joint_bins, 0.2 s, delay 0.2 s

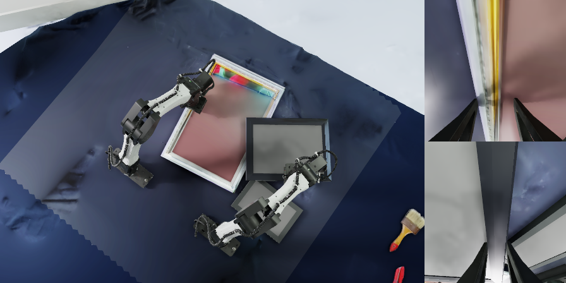R joints -15 115 88 -63 -2 38, 366 -324 72, 1 4 -100, -80 -59 -3, 30. L joints -7 118 83 -54 0 -18, 376 180 31, 0 -1 -100, 18 -98 1, 58. Camera 116 -121 1474, 13 10 -99, 60 -80 0

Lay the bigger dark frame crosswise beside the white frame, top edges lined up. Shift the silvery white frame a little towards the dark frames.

123 133 136 127 128 149 0 128 128 128 128 128 128 48
